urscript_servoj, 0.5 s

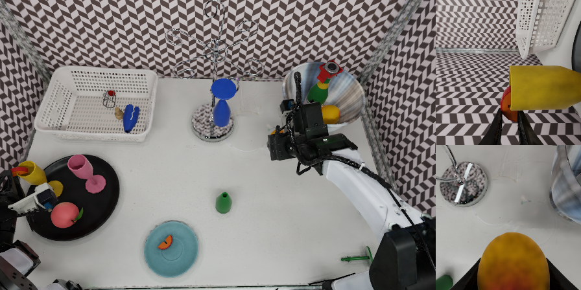R joints 14 91 68 -31 0 2, 399 -205 134, 55 14 -83, 21 -98 -2, 68. L joints 52 83 12 69 43 90, 287 490 153, 98 17 -4, -3 -3 -100, 20. Camera -12 4 851, 49 -4 -87, -2 -100 3
servoj([0.2386, 1.5854, 1.1790, -0.5492, -0.0035, 0.0399]) # right
rq_move(72) # right
servoj([0.9129, 1.4463, 0.2147, 1.1968, 0.7442, 1.5681]) # left
rq_move(201) # left

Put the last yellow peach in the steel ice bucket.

servoj([0.1450, 1.6387, 1.4948, -0.8800, 0.0605, 0.2238]) # right
rq_move(180) # right
servoj([0.9096, 1.4470, 0.2145, 1.2227, 0.7325, 1.5621]) # left
rq_move(205) # left
